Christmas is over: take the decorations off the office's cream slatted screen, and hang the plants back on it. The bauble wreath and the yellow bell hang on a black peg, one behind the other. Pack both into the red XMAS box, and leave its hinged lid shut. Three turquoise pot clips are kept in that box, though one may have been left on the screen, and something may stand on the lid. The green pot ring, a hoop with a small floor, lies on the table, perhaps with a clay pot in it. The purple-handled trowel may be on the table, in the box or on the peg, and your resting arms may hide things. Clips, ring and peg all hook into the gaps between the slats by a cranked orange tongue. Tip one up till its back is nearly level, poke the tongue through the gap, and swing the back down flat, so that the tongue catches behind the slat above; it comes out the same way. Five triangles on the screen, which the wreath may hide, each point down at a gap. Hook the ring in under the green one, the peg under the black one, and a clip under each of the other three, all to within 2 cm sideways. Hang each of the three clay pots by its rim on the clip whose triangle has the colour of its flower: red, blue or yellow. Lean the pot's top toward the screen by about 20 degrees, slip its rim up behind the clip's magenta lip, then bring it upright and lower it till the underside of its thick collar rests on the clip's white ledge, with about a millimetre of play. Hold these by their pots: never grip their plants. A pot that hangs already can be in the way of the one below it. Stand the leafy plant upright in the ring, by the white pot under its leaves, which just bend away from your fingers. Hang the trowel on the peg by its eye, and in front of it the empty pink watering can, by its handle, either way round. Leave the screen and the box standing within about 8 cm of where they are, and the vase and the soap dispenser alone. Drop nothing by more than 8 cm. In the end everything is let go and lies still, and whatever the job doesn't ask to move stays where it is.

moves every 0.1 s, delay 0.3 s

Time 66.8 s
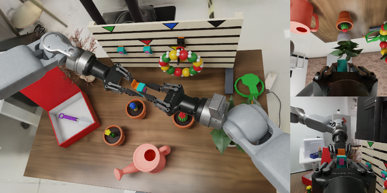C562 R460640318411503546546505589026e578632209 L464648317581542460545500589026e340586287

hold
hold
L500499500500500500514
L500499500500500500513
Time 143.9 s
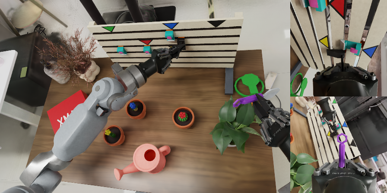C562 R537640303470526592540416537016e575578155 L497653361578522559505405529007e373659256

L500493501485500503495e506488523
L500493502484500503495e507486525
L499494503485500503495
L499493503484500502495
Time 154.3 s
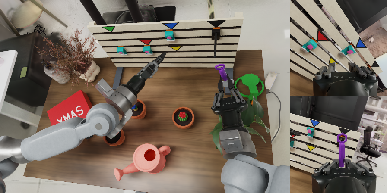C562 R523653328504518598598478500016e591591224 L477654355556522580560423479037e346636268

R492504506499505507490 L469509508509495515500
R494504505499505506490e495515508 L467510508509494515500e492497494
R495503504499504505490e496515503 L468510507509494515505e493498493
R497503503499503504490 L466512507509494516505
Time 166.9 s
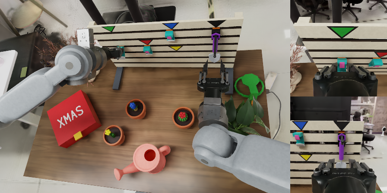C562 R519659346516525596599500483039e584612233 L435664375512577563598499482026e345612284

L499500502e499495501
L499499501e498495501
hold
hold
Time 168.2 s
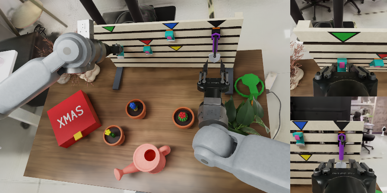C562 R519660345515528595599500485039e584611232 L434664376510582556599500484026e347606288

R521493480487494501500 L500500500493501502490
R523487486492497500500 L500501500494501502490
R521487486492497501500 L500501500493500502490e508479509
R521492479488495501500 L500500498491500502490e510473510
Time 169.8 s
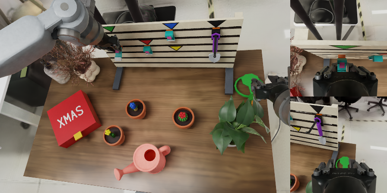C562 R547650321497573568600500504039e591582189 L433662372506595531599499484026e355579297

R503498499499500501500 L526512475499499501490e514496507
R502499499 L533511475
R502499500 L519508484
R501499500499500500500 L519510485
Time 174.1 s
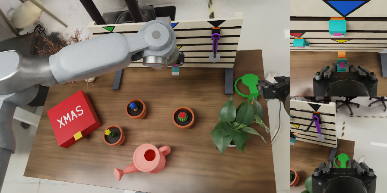C562 R550649318496576565600500505039e591581188 L487675356507594535599499483026e395589307

L502498512
L502496513
L501495514
L501495514507499498490e497504500
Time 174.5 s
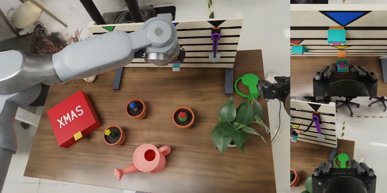C562 R550649318496576565600500505039e591581188 L488675360507593536598500483026e396590307

L501496514512499497490
L500501503514500497490
L500503499516501497490
L501503498516501497490
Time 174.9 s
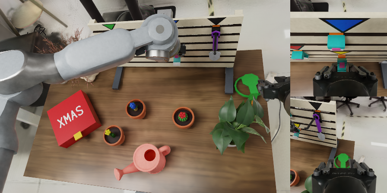C562 R550649318496576565600500505039e591581188 L489673365507590542599500483026e397590307

L501503499516500497490
L501503499516501497490
L500503499516501497490
L500503499516500497490
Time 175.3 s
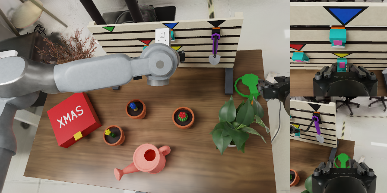C562 R550649318496576565600500505039e591581188 L488674367510578562599500484026e393593307

L500503499516500497490
L500503499515501497490
L500503499514501498490
L500503499513500498490
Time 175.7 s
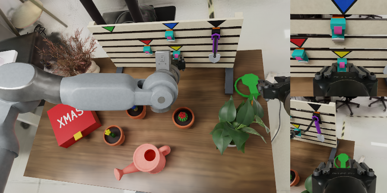C562 R550649318496576565600500505039e591581188 L489675367513560579599500483026e393598306

L501503500513500498490e507520495
L498504502513499498490e505524494
L498504502512499497490
L499503501507500499490
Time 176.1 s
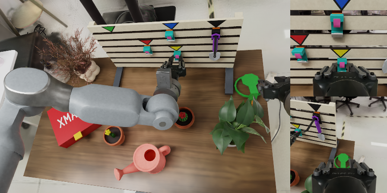C562 R550649318496576565600500505039e591581188 L489676367516542589598500482026e395603305

L498502501
L498499502e498504499
L499499501e497504499
L498499501
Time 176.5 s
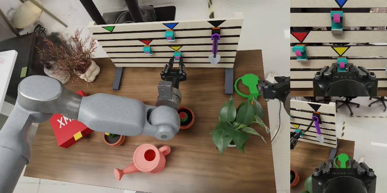C562 R550649318496576565600500505039e591581188 L489677367517529594598500482026e397609303

hold
hold
hold
hold
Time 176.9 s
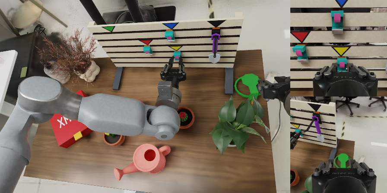C562 R550649318496576565600500505039e591581188 L489677368517529594598501482026e397610303

hold
hold
hold
hold
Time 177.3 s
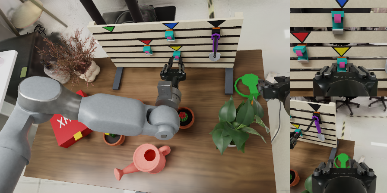C562 R550649318496576565600500505039e591581188 L489677368516529594598501483026e397610303

hold
hold
hold
hold
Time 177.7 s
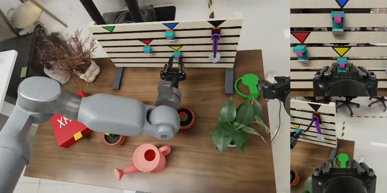C562 R550649318496576565600500505039e591581188 L489677368516529594598501483026e397610303

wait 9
L500500500500500500520
L500501500500500500520
L500501500500500500518
L500501500500500500506e497507498
Le497507498
hold
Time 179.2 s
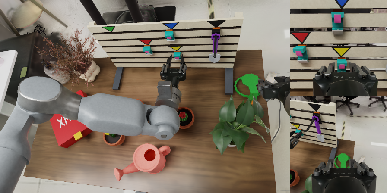C562 R550649318496576565600500505039e591581188 L489677368517529594598501483041e397610303

hold
hold
hold
L497495486
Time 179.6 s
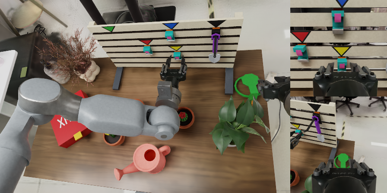C562 R550649318496576565600500505039e591581188 L489677368516529594598501483044e396611303

L493491472500501499500
L496492468e485508497
L487494473499507498509e465507496
L477497474498511497509
L473498477498510498507
L479495475499509497510
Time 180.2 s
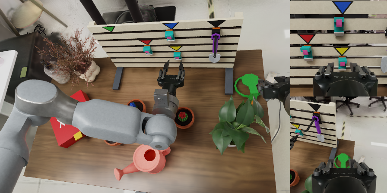C562 R550649318496576565600500505039e591581188 L486673359519528594598500480046e391612302

L477493475500508497509e455500487
L472496475500507499506e451502483
L483499481499504499500
L484498481499504499508
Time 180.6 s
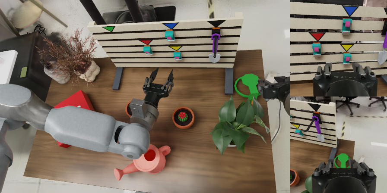C562 R550649318496576565600500505039e591581188 L476672351532527591595496468058e373610300

L479497477500505499508
L470499475500504499506e459498478
L484497482500503499500e471503482
L482501482499503499508
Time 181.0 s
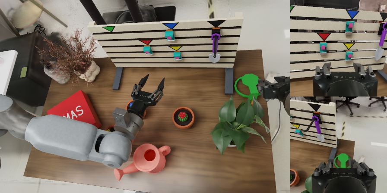C562 R550649318496576565600500505039e591581188 L469670344538527589592495462063e360610295

L480497479500504498508
L470503475499503500506
L484501481499503500500
L483502482498502500508e476498478
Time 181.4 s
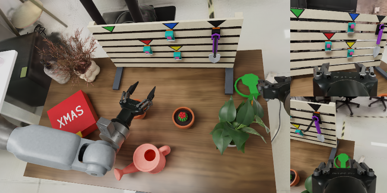C562 R550649318496576565600500505039e591581188 L458669336543525587590494457073e346609287

L479500478499503499508e470496471
L471503475498503500506
L483501483
L483501483499502500509
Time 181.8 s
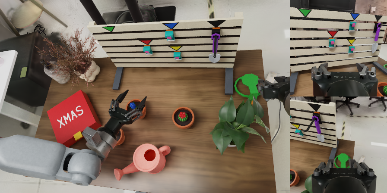C562 R550649318496576565600500505039e591581188 L449670328546526585588494453080e336606278

L479500478499503500508
L471504474498502501506
L483501482e483493474
L483503483498501500508e484492473
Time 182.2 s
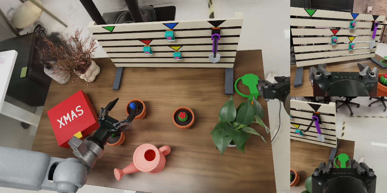C562 R550649318496576565600500505039e591581188 L441670320550527583586494450088e326602268

L479501479499502500508
L472504475498502501506
L483503482
L483503483499501501500
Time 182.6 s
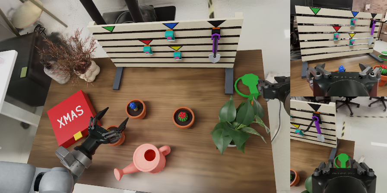C562 R550649318496576565600500505039e591581188 L432671312551528581585493448096e318597257

L480503478499502502500
L472509474497501503500
L484504483
L485510484498501502500
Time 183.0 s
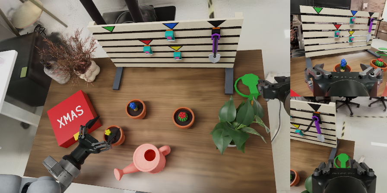C562 R550649318496576565600500505039e591581188 L423672304553530579584494446099e313591246

L482515481498503503500
L476521479498502505500
L483514487499501504500
L492515490498501503500
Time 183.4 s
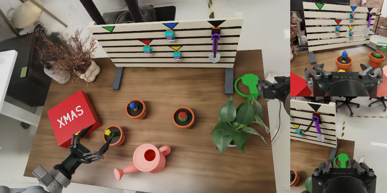C562 R550649318496576565600500505039e591581188 L416676296554534577583495444099e311585237

L497516491498502502500
L498517491498502502500
L498514493499501502500
L499511494499501502500
